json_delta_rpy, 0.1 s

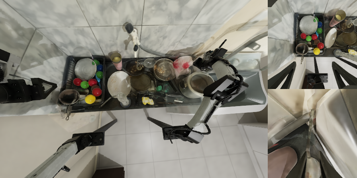R 564 -626 53, 53 -16 -83, -49 -86 -15, 30. L 281 355 380, 46 -1 -89, 0 -100 1, 94. Camera 172 10 666, 27 -5 -96, -6 -100 3

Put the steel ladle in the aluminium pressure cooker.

{"right": {"position": {"x": -0.6, "y": -0.1, "z": -0.8}}}
